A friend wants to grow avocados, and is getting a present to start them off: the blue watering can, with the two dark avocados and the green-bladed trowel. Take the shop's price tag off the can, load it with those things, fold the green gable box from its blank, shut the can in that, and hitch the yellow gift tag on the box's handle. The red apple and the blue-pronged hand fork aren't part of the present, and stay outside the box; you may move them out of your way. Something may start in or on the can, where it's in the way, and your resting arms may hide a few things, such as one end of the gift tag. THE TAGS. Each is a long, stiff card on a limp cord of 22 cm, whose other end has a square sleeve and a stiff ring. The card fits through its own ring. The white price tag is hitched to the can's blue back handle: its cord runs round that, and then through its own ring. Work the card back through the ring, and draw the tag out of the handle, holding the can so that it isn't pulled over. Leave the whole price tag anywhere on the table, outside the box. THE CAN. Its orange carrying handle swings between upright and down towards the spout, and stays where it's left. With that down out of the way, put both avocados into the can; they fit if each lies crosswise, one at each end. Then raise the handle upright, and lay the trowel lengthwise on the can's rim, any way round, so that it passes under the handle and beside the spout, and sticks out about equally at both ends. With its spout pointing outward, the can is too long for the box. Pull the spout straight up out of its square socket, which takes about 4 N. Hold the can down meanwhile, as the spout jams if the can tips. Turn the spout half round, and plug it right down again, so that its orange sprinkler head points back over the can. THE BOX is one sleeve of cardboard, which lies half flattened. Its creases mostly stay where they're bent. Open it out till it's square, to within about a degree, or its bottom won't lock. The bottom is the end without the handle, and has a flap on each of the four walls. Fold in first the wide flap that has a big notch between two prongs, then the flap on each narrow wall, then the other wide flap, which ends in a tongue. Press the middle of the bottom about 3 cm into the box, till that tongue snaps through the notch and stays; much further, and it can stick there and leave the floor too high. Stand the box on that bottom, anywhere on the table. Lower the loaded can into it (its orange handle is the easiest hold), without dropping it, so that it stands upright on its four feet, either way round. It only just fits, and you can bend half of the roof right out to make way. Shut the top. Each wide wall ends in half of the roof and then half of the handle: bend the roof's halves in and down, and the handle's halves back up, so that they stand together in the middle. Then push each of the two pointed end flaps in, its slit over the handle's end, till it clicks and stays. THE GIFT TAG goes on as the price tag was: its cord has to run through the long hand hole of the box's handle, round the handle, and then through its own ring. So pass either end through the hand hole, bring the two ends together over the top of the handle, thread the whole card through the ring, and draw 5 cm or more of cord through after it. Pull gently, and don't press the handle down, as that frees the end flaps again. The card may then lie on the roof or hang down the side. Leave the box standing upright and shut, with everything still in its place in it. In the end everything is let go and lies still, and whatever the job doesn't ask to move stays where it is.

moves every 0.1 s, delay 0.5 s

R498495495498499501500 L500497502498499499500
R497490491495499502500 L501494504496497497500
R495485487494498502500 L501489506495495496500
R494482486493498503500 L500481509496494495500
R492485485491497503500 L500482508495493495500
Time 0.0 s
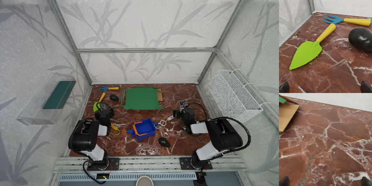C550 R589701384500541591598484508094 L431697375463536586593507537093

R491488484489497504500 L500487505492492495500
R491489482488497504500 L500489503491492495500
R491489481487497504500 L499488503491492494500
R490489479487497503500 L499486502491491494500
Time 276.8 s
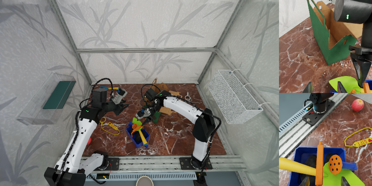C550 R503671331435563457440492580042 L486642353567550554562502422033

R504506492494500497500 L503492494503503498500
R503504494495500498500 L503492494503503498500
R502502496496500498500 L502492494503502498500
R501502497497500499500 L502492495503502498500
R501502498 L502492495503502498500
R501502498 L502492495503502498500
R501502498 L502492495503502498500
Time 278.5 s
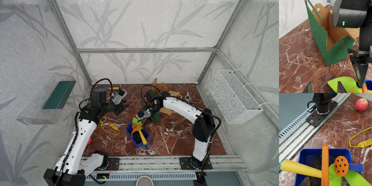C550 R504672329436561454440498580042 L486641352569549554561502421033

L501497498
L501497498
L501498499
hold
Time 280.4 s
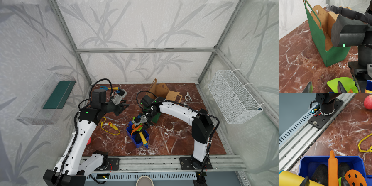C550 R500679323438561451440503580042 L486640351569548554560502420033

R497498506505501502500
R497497506504501501500
R497498506504501501500
R498497506504501501500
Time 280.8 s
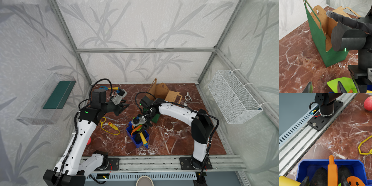C550 R498680321438561451440503580042 L486640351569548554560502420033

R498497506504501501500
R498498506504501501500
R498498506504501501500
R498498506504501501500
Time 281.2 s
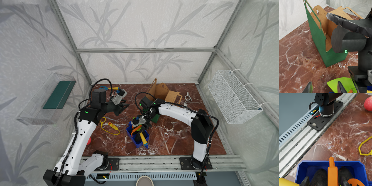C550 R497680321437560451440502580042 L486640351569548554560502420033

R498497506504501501500
R498497506504501501500
R498498505504501501500
R498498505504501501500
R498498505504501501500
R498498505504501501500
R499498505504501501500
R499498504503501500500
R500498504503501500500
R500498504503501500500
R500498503503501500500
R500498504503501500500
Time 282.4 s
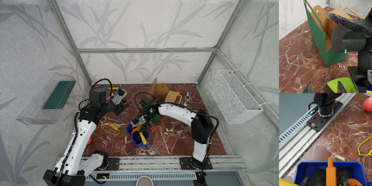C550 R497680322437560451440501580042 L486640351569548554560502420033

R500498504503501500500
R500498504503501500500
R500498503503501500500
R500498503503501500500
R500498503503501500500
R500498503
R500498502
R500498502503500500460
R500497502502500500460
R500497502502500501480
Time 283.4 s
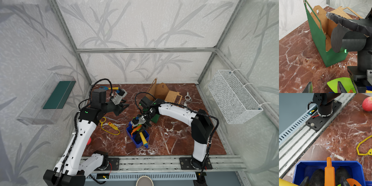C550 R497680322437561452440501580042 L486640351569548554560502420033

R501497501502500500489
R501497501502500500489
R501497501502500500489
R501497501
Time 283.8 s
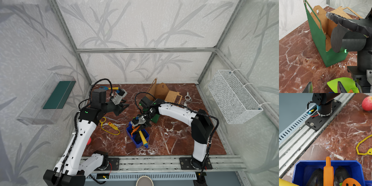C550 R497680322436561453440500580012 L486640351569548554560502420033

R501497501
R501497501
R501497501
R501497501
R501497501
R501497501
R501498501
R500498501
R500498501
R500497501
R500498501
R500498501
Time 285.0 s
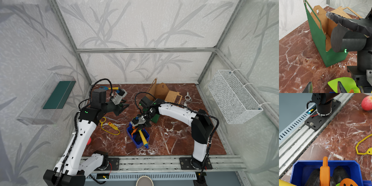C550 R497680322437561453440500580012 L486640352569548554560502420033

R500491501
R500484501
R500477501
R498471500
R496464499498500505490
R494459499498501506490
R495449499498504506490
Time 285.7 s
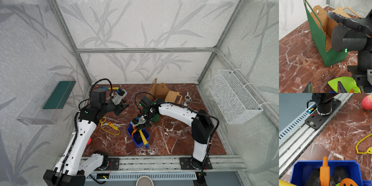C550 R497680322438563453440500580012 L486640352569548554560502420033

R496441500498507506490
R497433499498510507490
R499429499498511507490
R505429498497514507490
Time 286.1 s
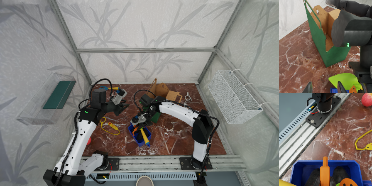C550 R498676323440566455441502581012 L486640352569548554560502420033

R510432499497516506490
R521439499497520506490
R529441501497524506490
R534445504498526506490
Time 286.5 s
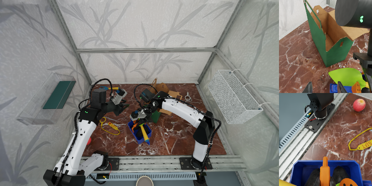C550 R498663325437567460447501585012 L486640352569548554560502420033

R537450507498528506490
R535462512497526505490
R532470516497524505490
R523479518498519505490
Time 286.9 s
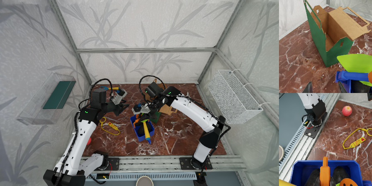C550 R503646324431566471461500592012 L486640352569548554560502420033

R522483523499517505490
R523485526500516506490
R521486526501514506490
R523486527503513507490
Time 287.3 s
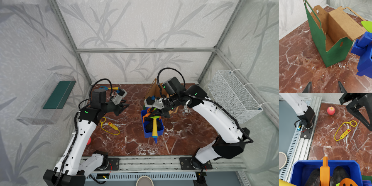C550 R517631325425565491487499599012 L486640352569548554560502420033

R523486528504512507490
R520487527504511507490
R520487529504510507490
R520487531505509507490
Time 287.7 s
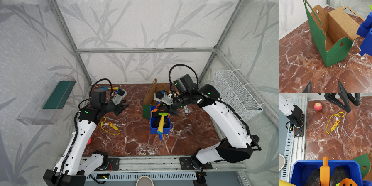C550 R528629331426567504508502600012 L486640352569548554560502420033

R517487530505508507490
R513486535506506508490
R509485539506505508490
R504484537506502508490
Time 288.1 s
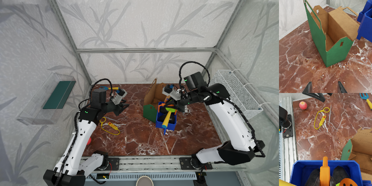C550 R539628339428567516524503597012 L486640352569548554560502420033

R502485544507502508490
R499485546507501508490
R497484540507500508490
R497484544507500508490
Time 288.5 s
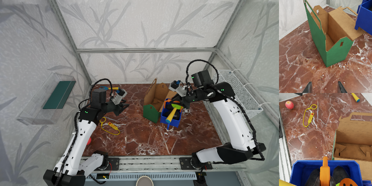C550 R548629347432568525537503593012 L486640352569548554560502420033

R498485546507500508490
R497484541507499509490
R495487544507500508490
R493488546507500508490
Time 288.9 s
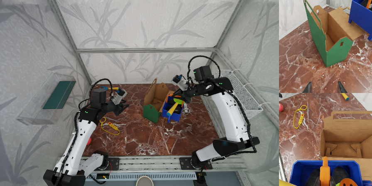C550 R552629358434569530544503590012 L486640352569548554560502420033

R491486541508499508490
R486488538507499508490
R481489534506499508490
R473488532507499508490
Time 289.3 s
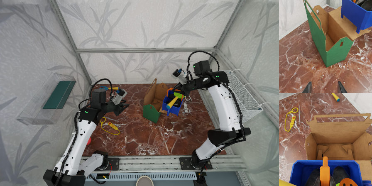C550 R555629369436569533548502588012 L486640352569548554560502420033

R468489530507499508490
R473490524507499507490
R475488526508499507490
R478486527509500507490
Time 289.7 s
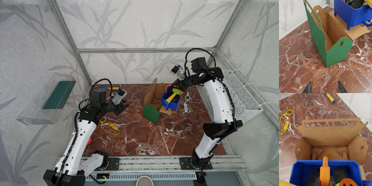C550 R554630378436569535549502587012 L486640352569548554560502420033

R477486528509500507490
R480487524508500506490
R481487523508499506490
R483487522509500507490
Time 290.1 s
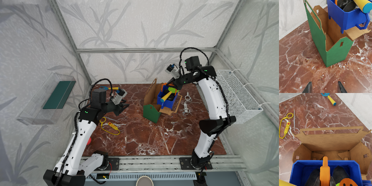C550 R548632381435568533549504587012 L486640352569548554560502420033

R483488520508499507490
R482489519508499507490
R482487519508499507490
R481488522509499507490
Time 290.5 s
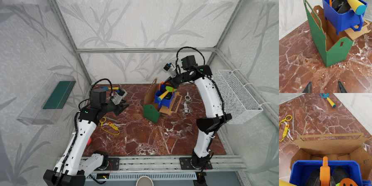C550 R544632385435568534549504587012 L486640352569548554560502420033

R483488522509499507490
R486487521509499507490
R488485519509499507490
R489485518509499506490
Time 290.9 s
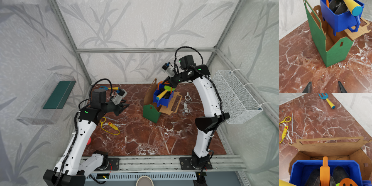C550 R542632386435568534550504587012 L486640352569548554560502420033

R489485518509499506490
R489484517509499507490
R489486515508498507490
R489486515508498507490
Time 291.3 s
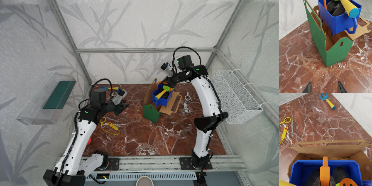C550 R540633387435568534550504587012 L486640352569548554560502420033

R489486515508498507490
R489486515508498507490
R489486515508498507490
R489486515508498507490
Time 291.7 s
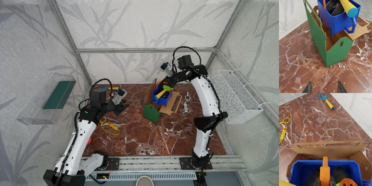C550 R540633387435568535550503587012 L486640352569548554560502420033

R489486515508498506490
R490486513507498506490
R492487509507498505490
R493488506506499504490
R494488504506499504490
R495489504505499504490
R495490503505499503490
R496488502505498503490
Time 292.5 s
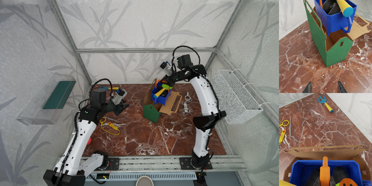C550 R539632390434566536550502587012 L486640352569548554560502420033

R496487502505498503490
R496487502505498503490
R496489502505499503490
R496492502504498503490
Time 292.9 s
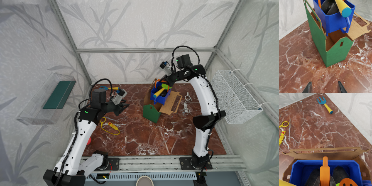C550 R538633391433565537550502587012 L486640352569548554560502420033

R496493503504498503490
R496491502504498503490
R496491502505498503490
R496491503505499503490
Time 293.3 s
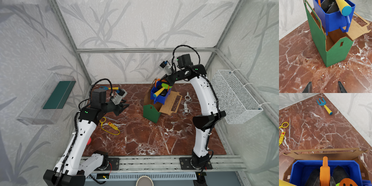C550 R539631391433564537550502587012 L486640352569548554560502420033

R496491502505499503490
R496488502505499503490
R497485501506499503490
R497483501506499503490
R497484501506499503490
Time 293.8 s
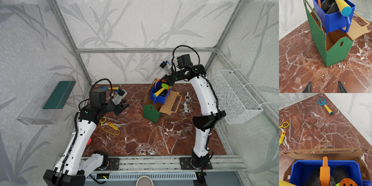C550 R538632391433565537550502587012 L486640352569548554560502420033

R497484501506499503490
R497488501505499503490
R497488501505499503490
R497488501505499503490
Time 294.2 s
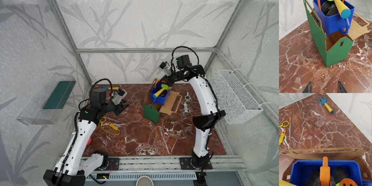C550 R538633391433565536550503587012 L486640352569548554560502420033

R497489501505499503490
R497489501505499503490
R497488501505499503490
R497485501506499503490
R497485501506499503490
R497485501506499503490
R497485501506499503490
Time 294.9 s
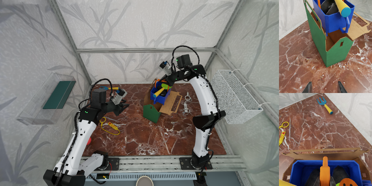C550 R538633391433565536550503587012 L486640352569548554560502420033

R497485501506499503490
R497485501506499503490
R497485501506499503490
R497486500505499503490
R498488499504499502490
R499489498503499502490
R500490498503499502490
R500492498
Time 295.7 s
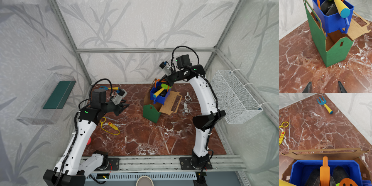C550 R538633391433565537550502587012 L486640352569548554560502420033

R500494498
R500494498
R501494498
R501494498
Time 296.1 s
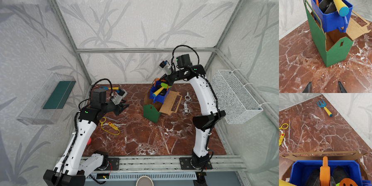C550 R537631392432563538549501587012 L486640352569548554560502420033

R501494498
R501494498
R501494498
R501494498
R501494498
R501494498
R501494498
R501494498
R501494498
R501495498
R501494498
R498496500
R495498501
R492499503
R490502504
R493506505
R496510506499500499490
R499513505
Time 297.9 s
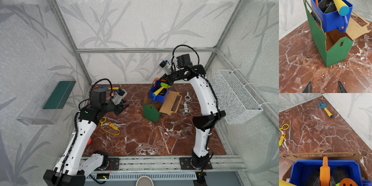C550 R537631392431562538549501587012 L486640352569548554560502420033

R500513504
R500518504
R501515502
R502506500504501501490
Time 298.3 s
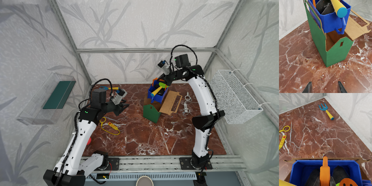C550 R534631392430561537548501588012 L486640352569548554560502420033

R502500500507501501490
R502502500507501501490
R502507501506501501490
R501514502505501501490
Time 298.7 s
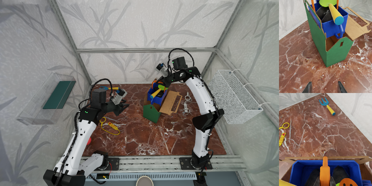C550 R533639393431564534548505588012 L486640352569548554560502420033

R501518503505501501490
R501518504505501501490
R501517504505501501490
R501513503506501501490
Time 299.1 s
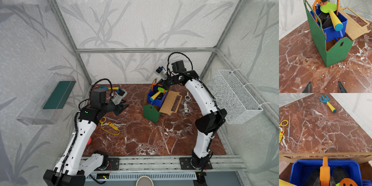C550 R534644392431564534548504588012 L486640352569548554560502420033

R501511503506501501490
R501508502506501501490
R501508503506501501490
R501510502506501501490
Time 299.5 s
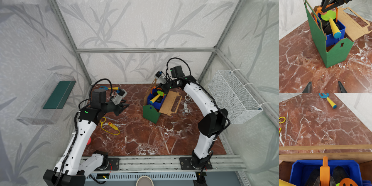C550 R534653392431564534548505588012 L486640352569548554560502420033

R502511502505501500490
R502512502505501500490
R502511502505501500490
R502512502505501500490
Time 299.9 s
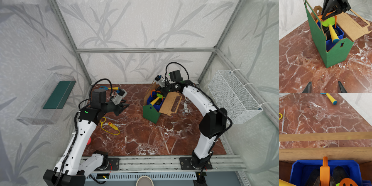C550 R533661393431564534548504588012 L486640352569548554560502420033

R503512501504500500490
R503510501505501500490
R504509502505501501490
R504508502505501500490
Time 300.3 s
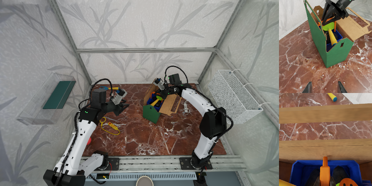C550 R533668393431564535548504588012 L486640352569548554560502420033

R504505502504501500490
R504499503504501500490
R504500502504501500490
R504503501503501500490
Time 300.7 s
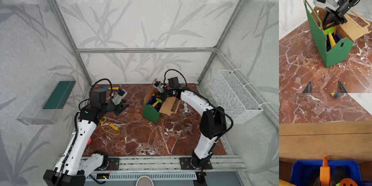C550 R533674392431564535548504588012 L486640352569548554560502420033

R505505501
R505505501
R504505502
R505506501
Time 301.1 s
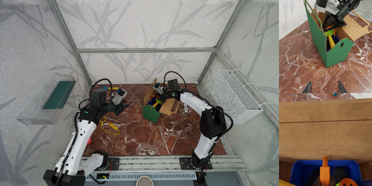C550 R533677392431563535548503588012 L486640352569548554560502420033

R505505501
R505504500
R505504500
R505504500
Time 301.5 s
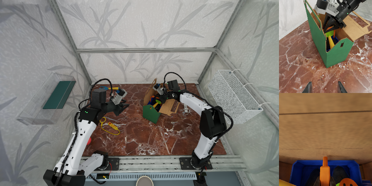C550 R533679392431563536548503588012 L486640352569548554560502420033

R505504500
R505504500
R505504500
R504504500
